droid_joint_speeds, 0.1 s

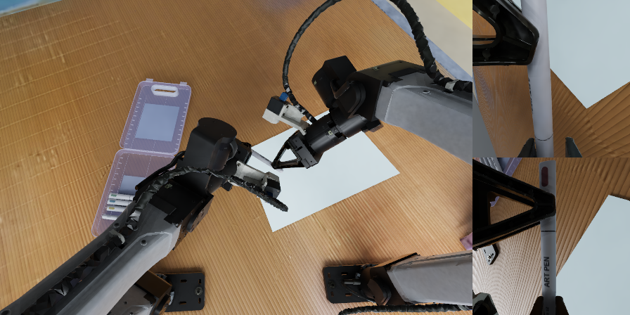R joints 16 98 67 -61 -44 -26, 246 -35 103, -22 66 -72, 58 -50 -64, 11. L joints -32 71 32 -2 7 93, 282 34 92, 57 -49 -66, -54 38 -75, 24. Camera 87 67 560, 36 -3 -93, -4 -100 1

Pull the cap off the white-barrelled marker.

[0.00, 0.00, 0.00, 0.00, 0.00, 0.00, 0.94, 0.00, 0.00, 0.00, -0.02, 0.00, 0.01, 1.00]
